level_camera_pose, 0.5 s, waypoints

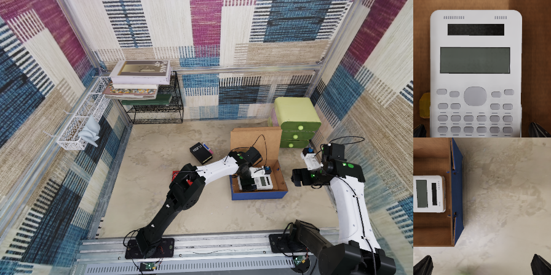R 396 704 333, -1 94 35, 100 0 3, 93. L 201 844 389, 41 91 2, 4 0 -100, 92. Camera 883, -2 78 63, 100 3 0
R599676333499594535600500503093 L550711347541591502504500400092

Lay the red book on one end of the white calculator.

R599676333499594535600500503094 L548688347541591502504500400092
